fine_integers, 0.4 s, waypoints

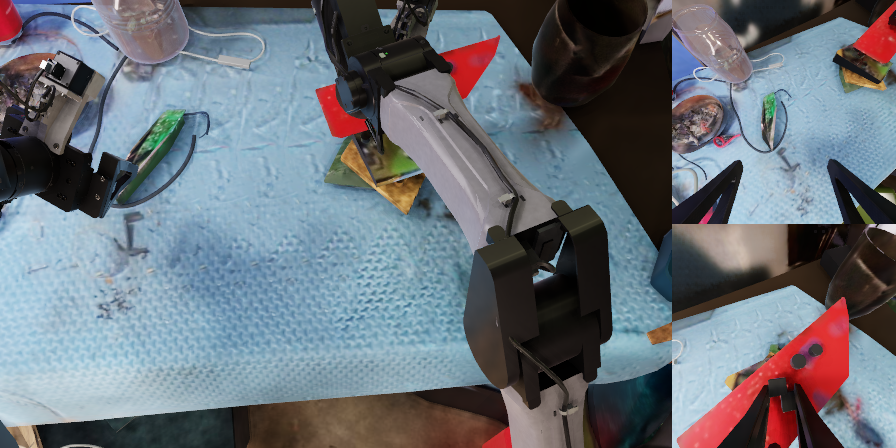R 530 -94 153, 61 -32 -72, -40 -91 6, 26. L 410 260 171, 59 -36 -72, -50 -87 2, 91. Camera -2 6 847, 44 -2 -90, 0 -100 2
52983,-9419,15342,26825,-5351,10575,2646,40977,26037,17136,26448,-6922,10492,9102

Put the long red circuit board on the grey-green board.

55452,-8313,13089,27293,-4229,10339,0,40976,26036,17138,26448,-6922,10492,9166
